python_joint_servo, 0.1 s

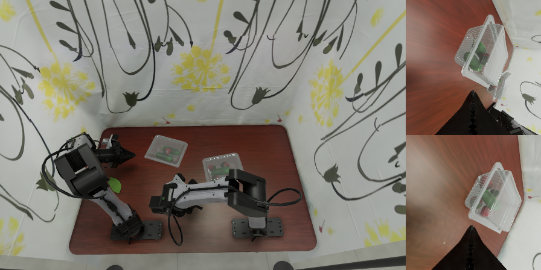R joints 83 102 69 -77 40 39, 137 -15 106, 60 -35 -72, 54 -48 69, 0. L joints 34 104 66 -67 53 19, 294 278 104, 31 -76 -57, 23 -52 82, 0. Camera -176 -32 969, 55 0 -84, -2 -100 -1
right.servo_j([1.448, 1.787, 1.207, -1.348, 0.700, 0.673])
right.gripper.move(0.000)
left.servo_j([0.600, 1.820, 1.145, -1.174, 0.932, 0.328])
left.gripper.move(0.000)

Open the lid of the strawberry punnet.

right.servo_j([1.477, 1.787, 1.161, -1.368, 0.766, 0.660])
left.servo_j([0.600, 1.820, 1.146, -1.174, 0.932, 0.328])
